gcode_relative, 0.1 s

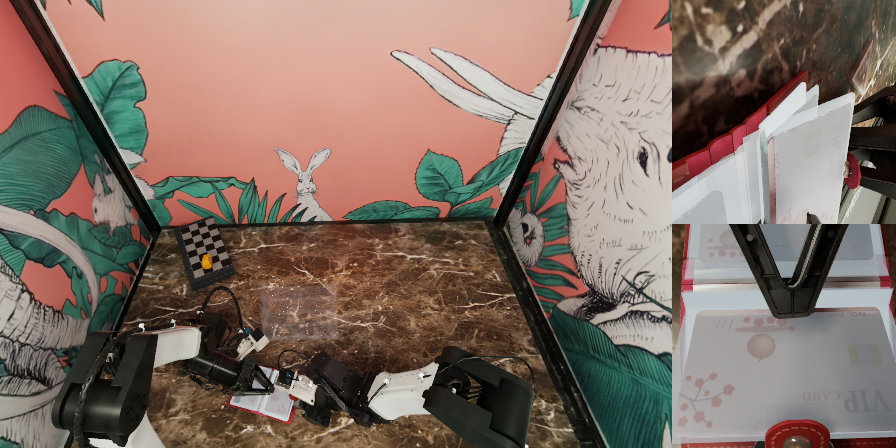R 184 74 17, 19 66 -73, 96 -27 0, 21. L 203 147 37, -19 -79 -58, -13 -57 81, 16. Camera -91 -18 893, 69 0 -73, -2 -100 -2

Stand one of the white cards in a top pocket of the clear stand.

T1 G91 G1 X0.0 Y0.0 Z0.0 A0.0 B0.0 C0.0 S10.8
T2 G91 G1 X0.2 Y1.1 Z-0.6 A0.0 B0.0 C0.0 S16.0
